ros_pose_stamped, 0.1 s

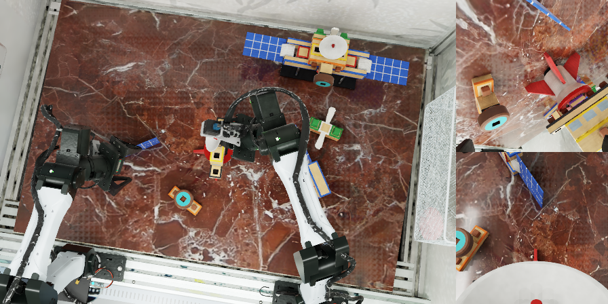R 350 -10 216, -2 69 -72, 100 2 -1, 12. L 269 204 160, 28 -58 -77, 85 -22 48, 84. Camera 126 -62 1361, 17 3 -98, 15 -99 0
right_pose: {position: {x: 0.3503, y: -0.0097, z: 0.2162}, orientation: {x: -0.649, y: -0.663, z: -0.258, w: 0.270}}
right_gripper: {position: 0.0116}
left_pose: {position: {x: 0.2690, y: 0.2041, z: 0.1596}, orientation: {x: 0.779, y: 0.525, z: -0.046, w: 0.339}}
left_gripper: {position: 0.0842}

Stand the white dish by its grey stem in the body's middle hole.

right_pose: {position: {x: 0.3502, y: -0.0106, z: 0.2201}, orientation: {x: -0.648, y: -0.662, z: -0.261, w: 0.271}}
right_gripper: {position: 0.0000}
left_pose: {position: {x: 0.2689, y: 0.2041, z: 0.1597}, orientation: {x: 0.780, y: 0.524, z: -0.045, w: 0.339}}
left_gripper: {position: 0.0855}
